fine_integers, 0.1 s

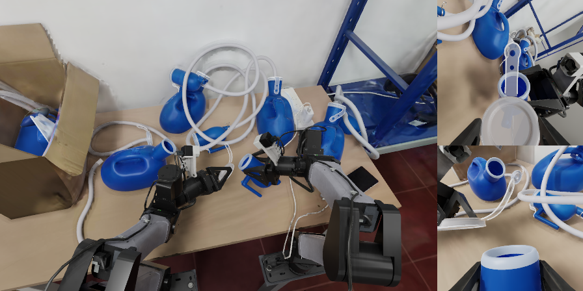R 275 -120 138, 48 77 -41, 82 -56 -11, 61. L 254 -26 153, 43 -88 -20, -41 -39 83, 61. Camera -117 56 793, 59 -11 -80, -19 -98 0
27489,-12015,13755,-20206,-9728,-12173,6079,25383,-2563,15312,18253,-984,7360,6064

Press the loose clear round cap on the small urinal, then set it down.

27494,-12017,13753,-20205,-9731,-12177,1990,26469,-3892,15734,18150,-1082,7420,1942
